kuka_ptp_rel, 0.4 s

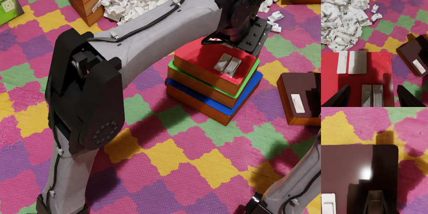R joints -41 106 70 -35 -16 -39, 338 -423 59, 42 1 -91, 0 -100 -1, 21. L joints -47 115 112 -50 -8 -14, 374 -173 220, 51 -33 -79, -53 -85 2, 70. Camera -124 -3 710, 54 1 -84, 1 -100 0

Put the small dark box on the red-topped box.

R: PTP_REL {A1 0.11, A2 -0.40, A3 -0.45, A4 0.54, A5 -0.20, A6 0.49}
R: GRIP(0.0)
L: PTP_REL {A1 5.37, A2 -8.66, A3 -9.56, A4 0.75, A5 2.77, A6 4.54}
L: GRIP(71.5)
